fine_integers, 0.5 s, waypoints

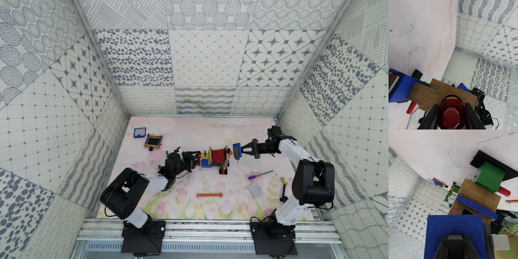R 355 -190 160, 19 85 -49, -89 -7 -46, 15. L 335 48 135, 64 -72 -25, 37 1 93, 32. Camera -95 65 906, 62 1 -78, 1 -100 0
35532,-18954,15953,-17250,12265,4865,1536,33452,4772,13487,16059,8894,3130,3211

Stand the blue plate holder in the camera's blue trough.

32893,-16326,14423,-14239,15099,9681,0,33457,4783,13510,16054,8879,3117,0
